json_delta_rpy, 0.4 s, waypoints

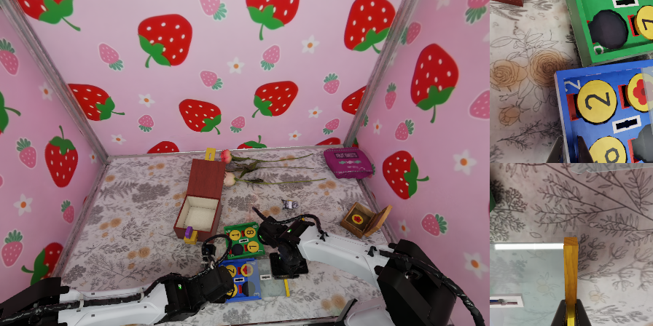R 164 -162 39, -2 -1 -100, 0 -100 1, 8. L 157 44 37, 46 -27 -84, -16 -96 22, 12. Camera -75 -23 810, 68 -5 -73, -7 -100 0

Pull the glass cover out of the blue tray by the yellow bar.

{"right": {"position": {"x": 0.0, "y": -40.1, "z": 0.5}, "rotation": {"roll": -0.2, "pitch": -0.4, "yaw": 0.0}, "grip": 0.00}, "left": {"position": {"x": -0.1, "y": -0.1, "z": 0.0}, "grip": 0.12}}
